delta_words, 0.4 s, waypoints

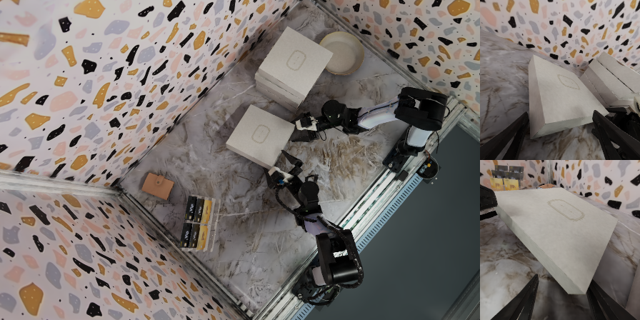R 208 1128 295, -88 43 -19, -21 -2 98, 66. L 129 1074 168, -57 24 78, 65 -45 61, 92. Camera 1164, 0 99 16, 100 0 0

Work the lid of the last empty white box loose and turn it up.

R left 1 down 1 near 2 tipaway 0 close 1 L right 1 up 13 away 6 tipaway 15 ccw 4 tipright 16 close 1
